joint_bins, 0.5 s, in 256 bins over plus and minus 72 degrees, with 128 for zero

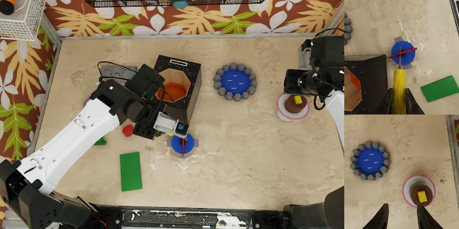R joints -3 90 83 -52 0 3, 396 -322 207, 50 -4 -86, -9 -100 0, 41. L joints -36 93 86 -68 15 73, 255 69 191, 4 -36 -93, -93 32 -16, 19. Camera 3 0 866, 40 6 -91, 3 -100 -5

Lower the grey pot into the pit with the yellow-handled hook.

128 128 128 128 128 128 115 128 128 128 128 128 128 0
